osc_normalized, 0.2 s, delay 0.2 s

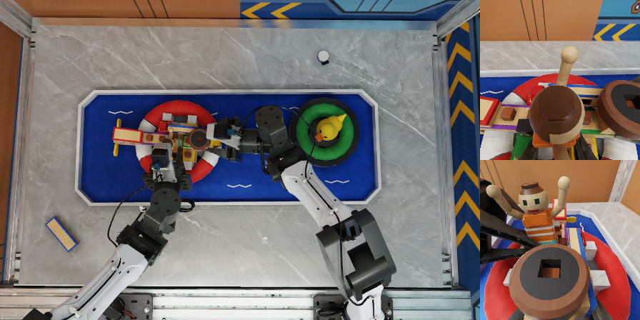R 427 69 83, 8 96 -26, 100 -8 0, 47. L 394 146 96, 91 -2 -41, -2 -100 1, 31. Camera 301 -10 860, 10 -1 -100, 1 -100 1

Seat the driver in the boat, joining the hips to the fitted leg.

[0.000, 0.000, 0.000, 0.000, 0.000, 0.000, 0.97, -0.023, -0.037, -0.039, 0.002, 0.022, -0.024, 1.00]
